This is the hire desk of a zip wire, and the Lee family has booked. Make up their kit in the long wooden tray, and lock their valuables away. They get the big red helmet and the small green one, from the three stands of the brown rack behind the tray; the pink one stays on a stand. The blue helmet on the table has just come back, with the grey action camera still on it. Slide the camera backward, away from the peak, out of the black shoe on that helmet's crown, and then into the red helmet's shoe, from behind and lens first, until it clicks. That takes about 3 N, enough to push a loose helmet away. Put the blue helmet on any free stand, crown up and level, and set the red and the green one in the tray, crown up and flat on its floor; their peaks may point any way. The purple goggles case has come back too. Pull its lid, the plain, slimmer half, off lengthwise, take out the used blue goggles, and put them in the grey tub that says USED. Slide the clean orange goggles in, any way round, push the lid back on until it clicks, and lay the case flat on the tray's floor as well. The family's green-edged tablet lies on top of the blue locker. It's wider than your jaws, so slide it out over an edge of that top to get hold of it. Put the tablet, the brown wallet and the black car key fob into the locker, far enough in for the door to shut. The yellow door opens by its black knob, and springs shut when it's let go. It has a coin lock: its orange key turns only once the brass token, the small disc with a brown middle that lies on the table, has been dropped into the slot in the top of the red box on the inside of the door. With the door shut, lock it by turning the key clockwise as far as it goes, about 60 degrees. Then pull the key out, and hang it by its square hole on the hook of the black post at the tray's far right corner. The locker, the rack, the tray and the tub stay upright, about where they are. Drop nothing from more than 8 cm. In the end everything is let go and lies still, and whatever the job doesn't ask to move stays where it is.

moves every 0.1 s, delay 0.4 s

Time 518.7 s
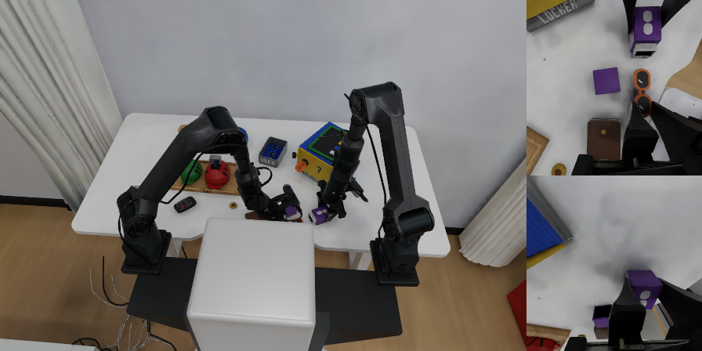C549 R547744423484598493536499407042 L515743411542589518538501407025

R502502500 L503499500
R502502500
R502502500
R502502500
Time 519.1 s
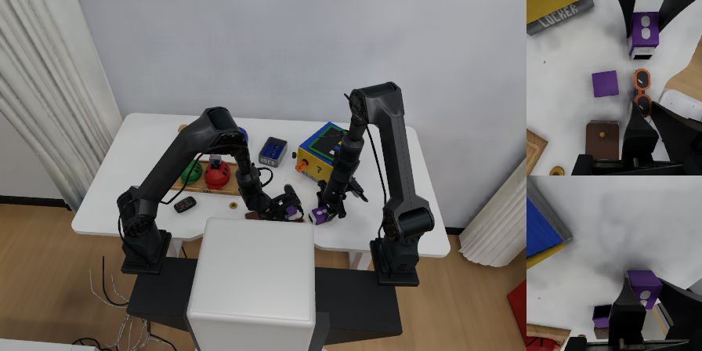C549 R547744423484598493536499407042 L516743411543588518538501407025

R502502500 L502499502
R502502500 L505499503
R502502500 L505499502500501500500
R502502500 L504500502
R502502500 L503501502500501501500
R502502500 L501501501
